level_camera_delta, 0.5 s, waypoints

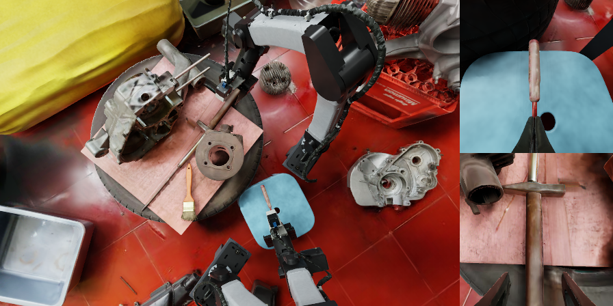R 1 700 269, -36 80 -48, -81 -1 59, 55. L 151 809 -123, -14 68 72, 93 -15 33, 4. Camera 971, 0 99 12, 100 0 0

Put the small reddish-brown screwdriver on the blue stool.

R497501492494500501499 L510496505503499495496
